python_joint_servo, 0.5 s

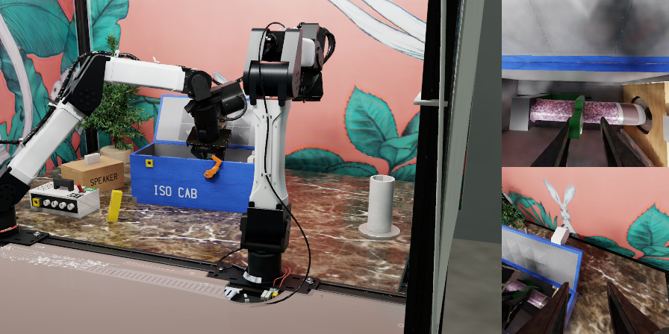R joints 4 94 88 -23 -18 -11, 487 -217 268, 78 36 -51, 42 -91 0, 51. L joints -53 132 122 -64 -25 -51, 389 -30 107, 47 9 -88, 10 -99 -4, 40. Camera -973 -642 518, 90 34 -27, 35 -94 0
right.servo_j([0.065, 1.635, 1.532, -0.404, -0.318, -0.198])
right.gripper.move(0.051)
left.servo_j([-0.917, 2.298, 2.128, -1.112, -0.434, -0.886])
left.gripper.move(0.040)

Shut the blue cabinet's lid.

right.servo_j([0.343, 1.933, 2.122, -0.797, 0.129, 0.123])
right.gripper.move(0.052)
left.servo_j([-0.904, 2.195, 2.055, -1.101, -0.415, -0.855])
left.gripper.move(0.042)
